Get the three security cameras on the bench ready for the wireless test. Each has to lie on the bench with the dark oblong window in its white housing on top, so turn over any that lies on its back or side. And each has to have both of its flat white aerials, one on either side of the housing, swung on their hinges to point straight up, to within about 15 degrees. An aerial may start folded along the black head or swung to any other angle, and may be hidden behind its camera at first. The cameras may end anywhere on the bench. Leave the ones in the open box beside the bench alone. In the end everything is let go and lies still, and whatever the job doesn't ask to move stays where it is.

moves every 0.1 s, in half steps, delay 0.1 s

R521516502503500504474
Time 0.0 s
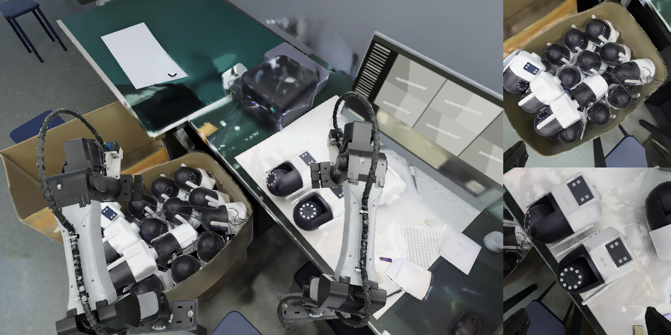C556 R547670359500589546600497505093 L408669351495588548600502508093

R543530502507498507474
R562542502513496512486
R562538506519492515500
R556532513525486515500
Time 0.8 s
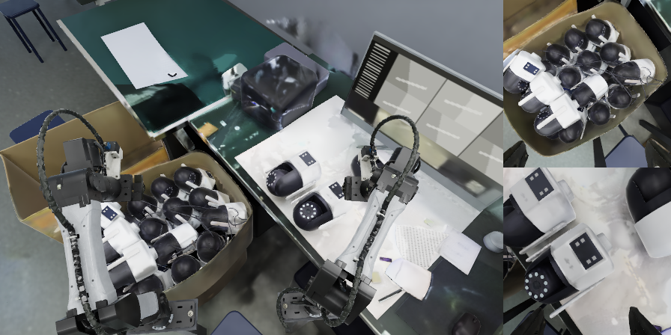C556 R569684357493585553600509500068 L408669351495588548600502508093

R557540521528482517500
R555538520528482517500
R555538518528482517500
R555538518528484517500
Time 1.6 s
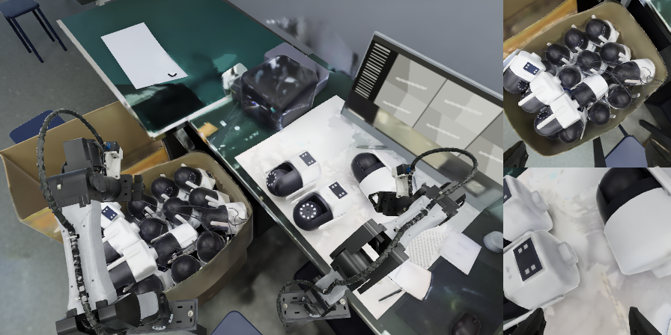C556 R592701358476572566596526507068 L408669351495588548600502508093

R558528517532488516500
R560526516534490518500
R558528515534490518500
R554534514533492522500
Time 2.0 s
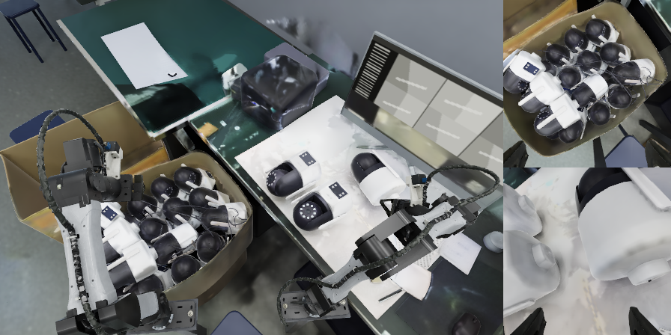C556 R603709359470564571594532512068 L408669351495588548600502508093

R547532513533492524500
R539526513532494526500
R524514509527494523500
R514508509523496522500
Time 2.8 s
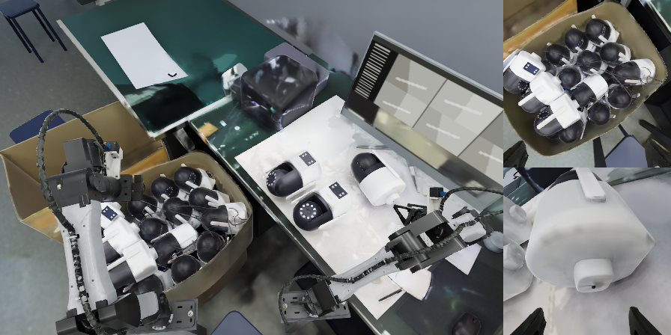C556 R619723362459544580589539524068 L408669351495588548600502508093

R501500504512502518500
R503500504512502518500
R503502504510502518500
R502502502510502520500
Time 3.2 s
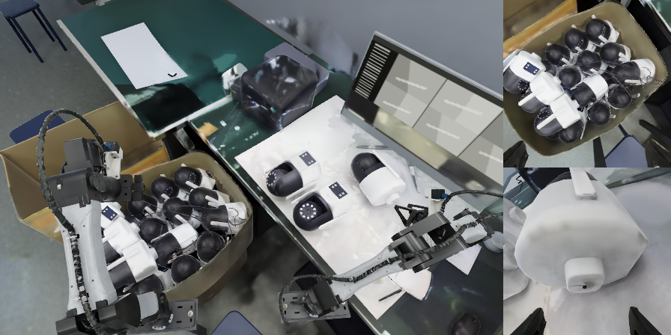C556 R620725363457541581588540526068 L408669351495588548600502508093

R498498502508502519500
R496494501507502517500
R492490500505504515500
R492488500505504515500
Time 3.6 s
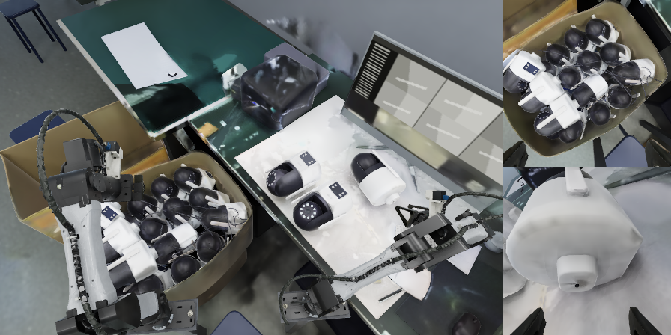C556 R621726363456539581587542527068 L408669351495588548600502508093

R492490500505504515500
R492490500505504515500
R494492499505504513500
R496498499502502510500
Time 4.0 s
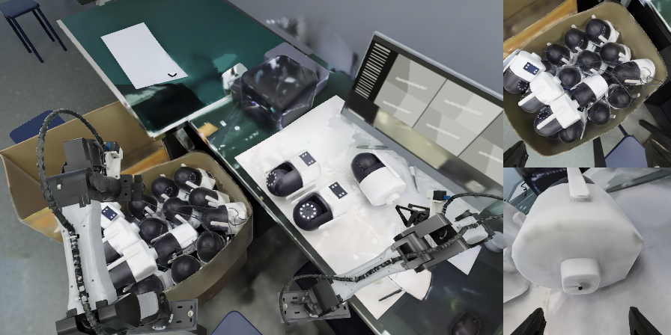C556 R621725363456536582586544527068 L408669351495588548600502508093

R496500499501500506500
hold
hold
hold
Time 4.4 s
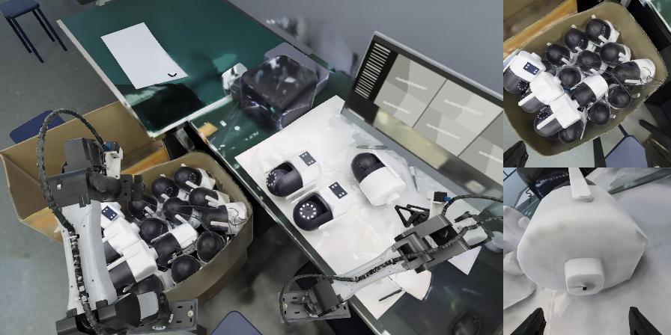C556 R620725363455533583584547527068 L408669351495588548600502508093

hold
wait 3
R493506514500496500500
R485508527500494502500
R482512534500492502500
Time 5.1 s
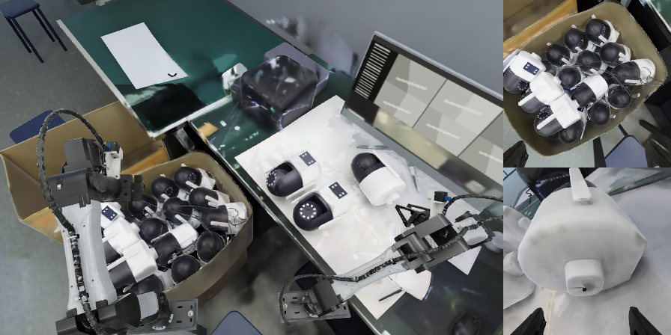C556 R621725363455534583584546527068 L408669351495588548600502508093

R479512537501492504500
R482510532501494504500
R489508525501496504500
R492506522
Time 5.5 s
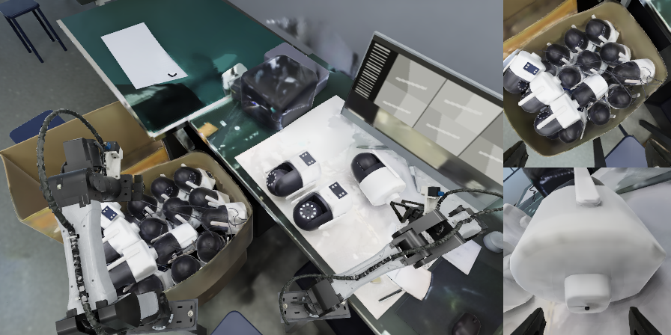C556 R617726368451533580582547532068 L408669351495588548600502508093

R492508522500496502500
R490508522
R490508522501496504500
R491506516
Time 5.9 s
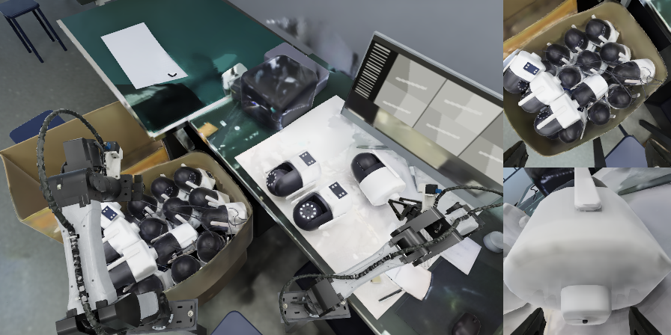C556 R616727370449532580582547533068 L408669351495588548600502508093

R496504511
R495502507
R497500507
R495500507
R495502505
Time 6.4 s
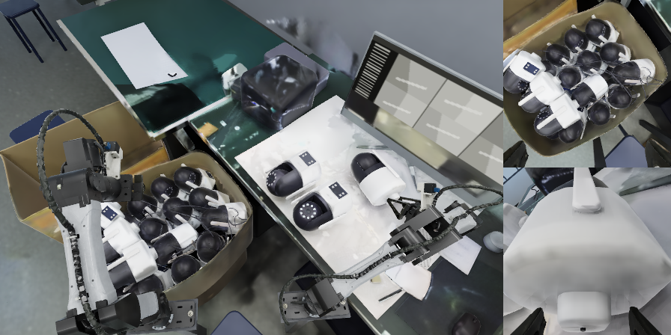C556 R616727371448532580582547534068 L408669351495588548600502508093

R495502505
R496502503
hold
hold
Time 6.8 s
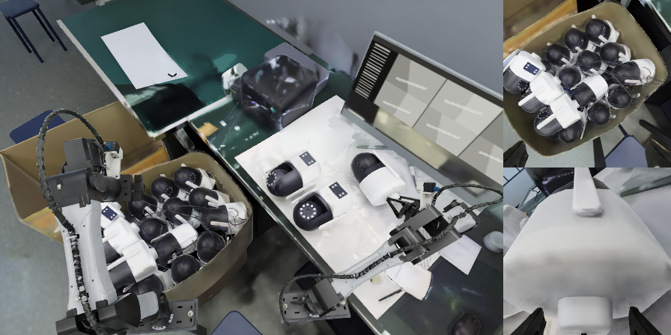C556 R616727372448531579581548534068 L408669351495588548600502508093

hold
hold
R500500500500500500460
R500500500500500500460
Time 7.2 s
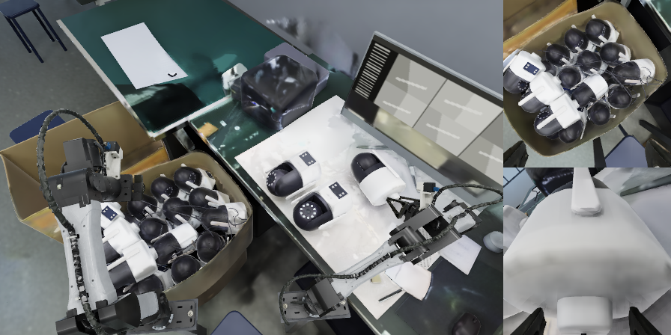C556 R616727372448531579581548534068 L408669351495588548600502508093

R500500500500500500460
R500502500500500498461
R500502500500500498460
R500502500500500498460
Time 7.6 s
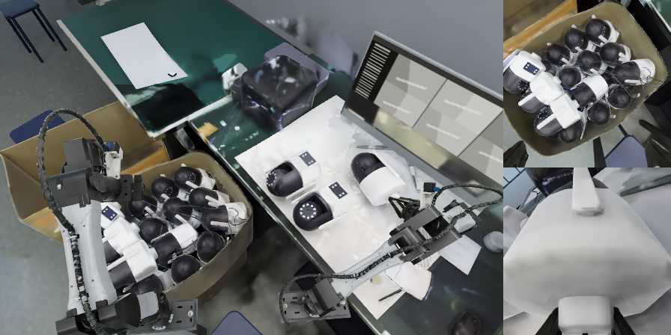C556 R616727372448531579581549534040 L408669351495588548600502508093

R500472500
R500444500
R500444500
R500446500
R500448500
R500450500
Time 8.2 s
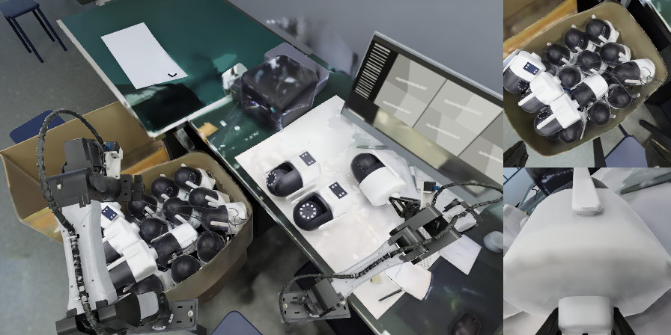C556 R616727372447533578580549533040 L408669351495588548600502508093

R500450502
R503454504508502498490
R505458505509502496490
R505470505508502498490
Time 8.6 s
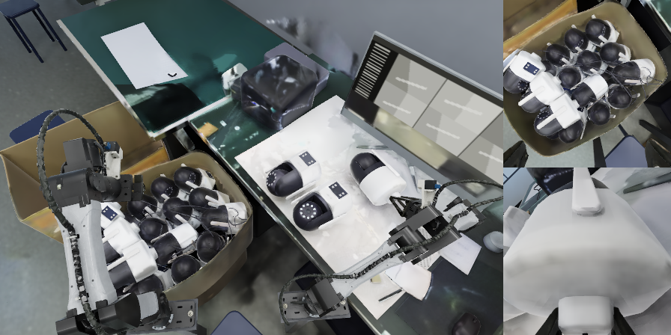C556 R615723371447534577580550533040 L408669351495588548600502508093

R503486504508502500490
R501496504506502501490
R503498505506502501490
R503500505506502501490
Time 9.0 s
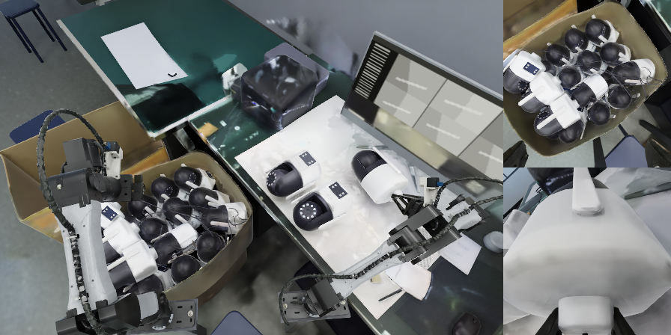C556 R615721371447534578581549533040 L408669351495588548600502508093

R503500504506502501490
R503502504
R500504502
R500508500
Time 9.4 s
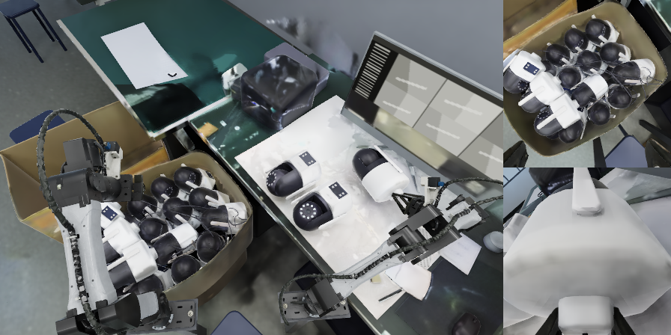C556 R616720372448532579581548534040 L408669351495588548600502508093

R500508500
R500508498
R500506500
R500506498
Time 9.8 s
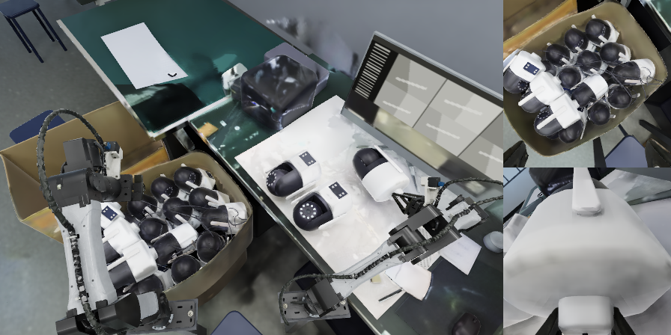C556 R616720372448532579581548534040 L408669351495588548600502508093

R499506496503500493490
R498506492507500484490
R499504486512500469490
R505488483519500453490
R513476481525502442490
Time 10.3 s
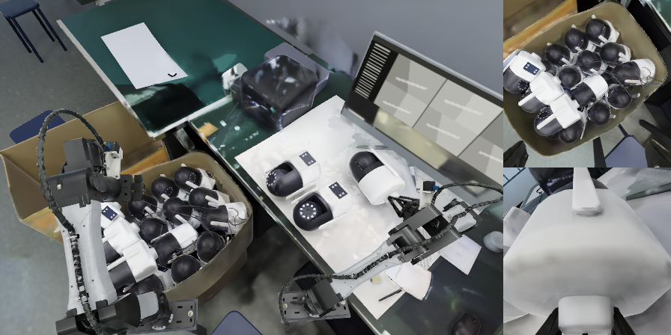C556 R613724371449532580582545535040 L408669351495588548600502508093

R521478482528502437490
R523486483528502435490
R524494485526502438490
R524494485526504438490
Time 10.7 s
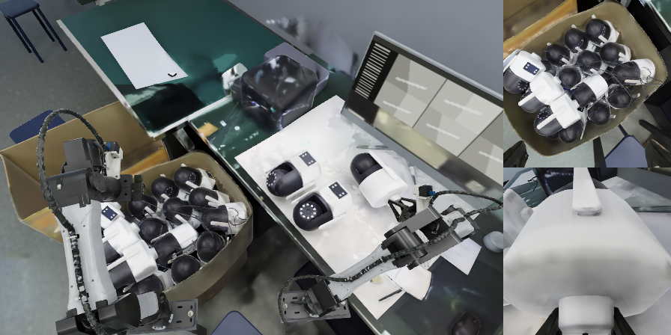C556 R613722367458533584590519538040 L408669351495588548600502508093

R526490487526504436490
R528486488527506433490
R533482489527506433490
R533482489527506433490
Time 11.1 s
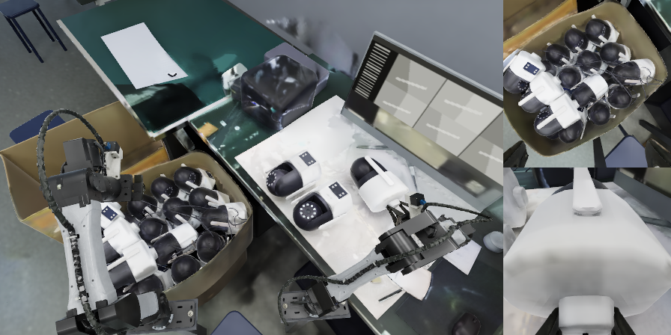C556 R612723363467534588593493537040 L408669351495588548600502508093

R535480489527506431490
R535478489527506431490
R535474491525506432490
R537470491525506430490
